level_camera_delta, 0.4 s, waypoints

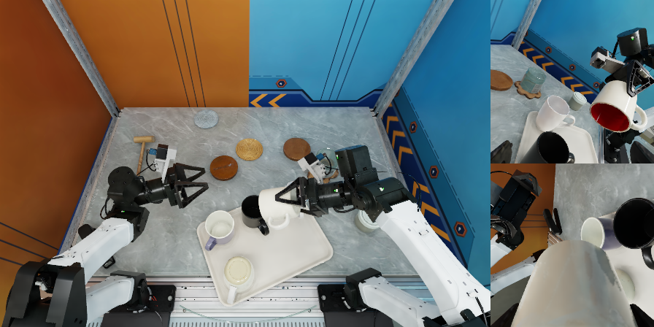R 101 603 281, -86 50 8, 50 86 12, 81. L -118 600 348, 96 -2 28, 22 -55 -81, 92. Camera 847, 0 84 55, 100 0 0

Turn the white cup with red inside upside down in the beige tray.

R525524479506477462459 L499518498493501501501
